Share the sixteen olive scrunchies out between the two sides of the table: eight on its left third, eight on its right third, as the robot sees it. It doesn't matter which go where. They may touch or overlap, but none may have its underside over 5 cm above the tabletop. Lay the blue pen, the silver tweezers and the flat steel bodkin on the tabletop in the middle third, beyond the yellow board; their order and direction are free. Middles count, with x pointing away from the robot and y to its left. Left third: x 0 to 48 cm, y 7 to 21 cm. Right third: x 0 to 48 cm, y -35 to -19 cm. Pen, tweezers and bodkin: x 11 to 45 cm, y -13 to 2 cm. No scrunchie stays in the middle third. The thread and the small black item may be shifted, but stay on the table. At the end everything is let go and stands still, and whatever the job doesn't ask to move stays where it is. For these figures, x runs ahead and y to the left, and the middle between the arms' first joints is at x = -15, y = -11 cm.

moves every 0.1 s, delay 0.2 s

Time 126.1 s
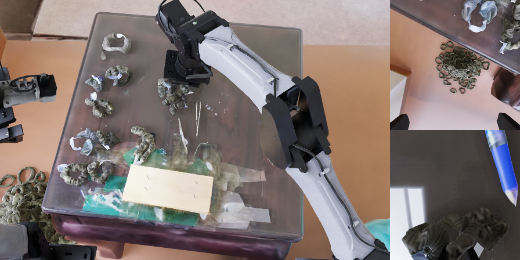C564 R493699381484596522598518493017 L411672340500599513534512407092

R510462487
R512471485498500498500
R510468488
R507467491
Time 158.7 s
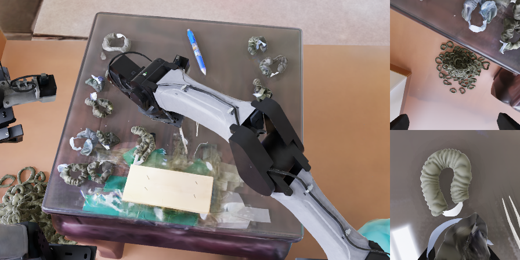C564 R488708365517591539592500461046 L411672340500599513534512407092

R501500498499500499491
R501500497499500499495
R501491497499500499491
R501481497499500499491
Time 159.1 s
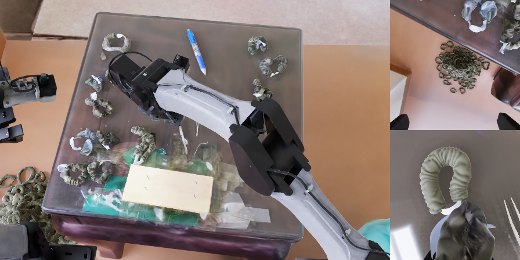C564 R488708366517590539592500461035 L411672340500599513534512407092

R501468495499500499491
R498457495500500500491
R496456493500500501495
R496460490500500500495
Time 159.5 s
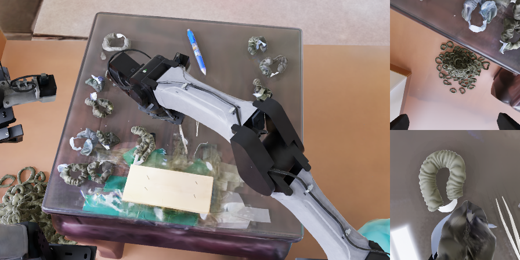C564 R488702365518591539592499461030 L411672340500599513534512407092

R498472488499500499495
R500482488499501499506
R499491488
R497494490
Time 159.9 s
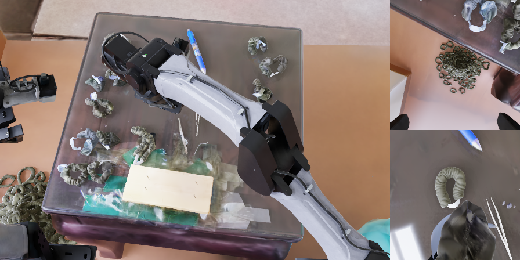C564 R488693365517590539592500461030 L411672340500599513534512407092

R495493493
R494493494
R494493495
R494492495
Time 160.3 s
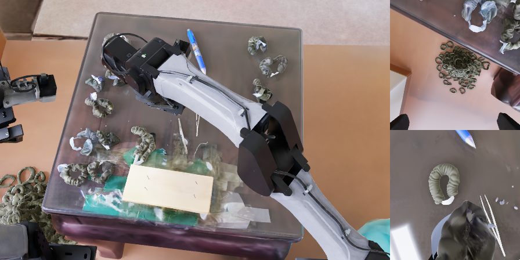C564 R489693364519591538592497460030 L411672340500599513534512407092

R494493496
R496495498
R499497500
hold
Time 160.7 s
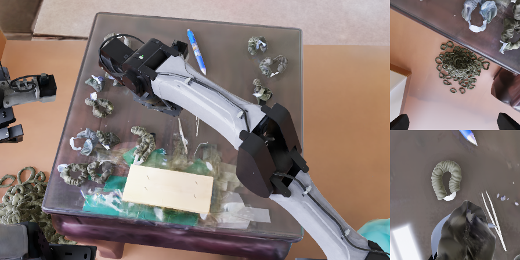C564 R487691363517591539592500460030 L411672340500599513534512407092

R502501500
R502501501
R502501501
R501501501
hold
R514502497499499499500
R527501494500498500500
R537496491500497501500
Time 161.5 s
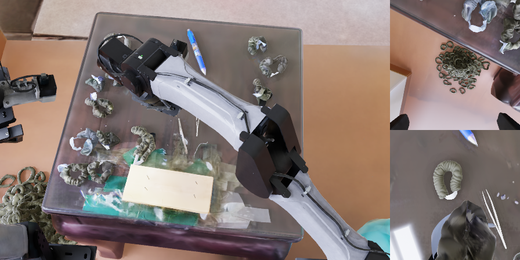C564 R488693362519591538592498460030 L411672340500599513534512407092

R533476500506496509500
R525465509509496514500
R525469508509495513500
R525477505507495511500
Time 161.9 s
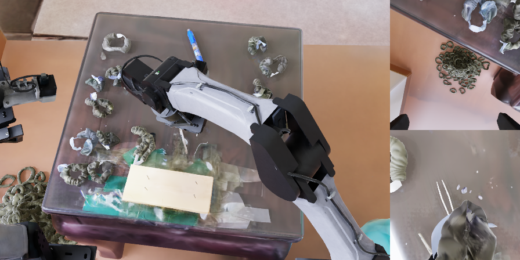C564 R506697354525591533592489462030 L411672340500599513534512407092

R527484501505494509500
R529485500505494509500
R530484500505494509500
R528483500505494509500
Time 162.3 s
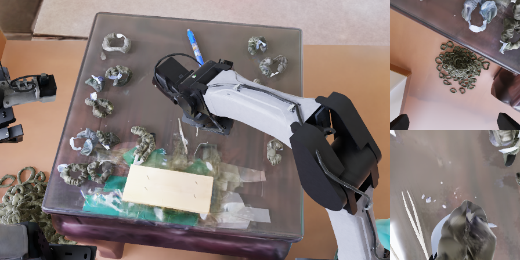C564 R517697352523591535593490464030 L411672340500599513534512407092

R526487499505494510500
R526492498504494510500
R523495498503494509500
R511502502504494509500
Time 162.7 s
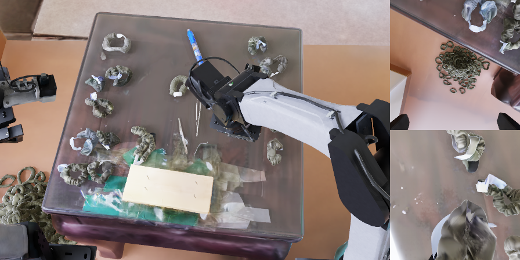C564 R531696349522591536593490466030 L411672340500599513534512407092

R499507505505494510500
R492510505504495510500
R490507506504496510500
R490504508504497509500
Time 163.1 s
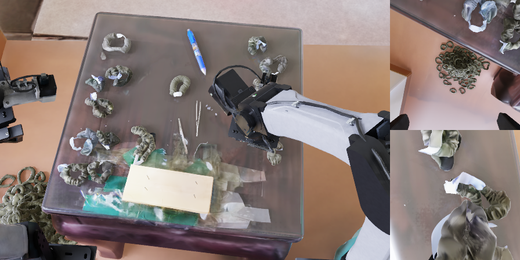C564 R537702347521591536594491468030 L411672340500599513534512407092

R491501507503497508500
R492503505502497507500
R493505504502498507500
R494508503501498506500
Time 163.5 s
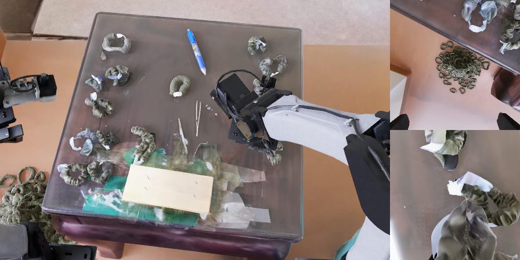C564 R536703348519590538595493469030 L411672340500599513534512407092

R494509502501498506500
R493510503501498506500
R494509502500498506500
R494506503500498506528
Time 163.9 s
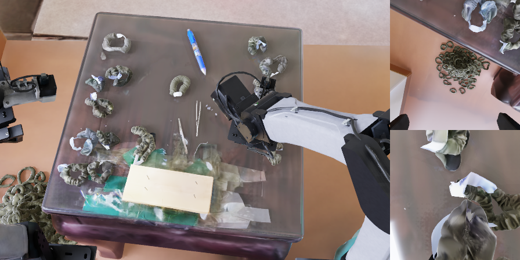C564 R536705348518590539595494469030 L411672340500599513534512407092

R494503502500498506528
R494502502500498505516
R495503501500498505500
R495503501500498505500
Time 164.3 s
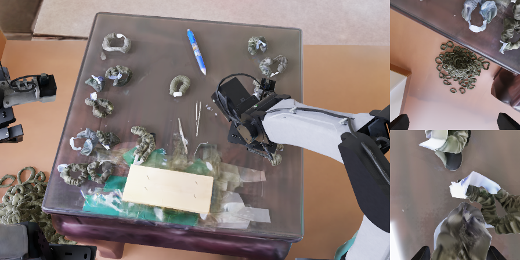C564 R536706348518590540595495469057 L411672340500599513534512407092

R496502501500498504500
R496499501500498504500
R496498502
R498498501
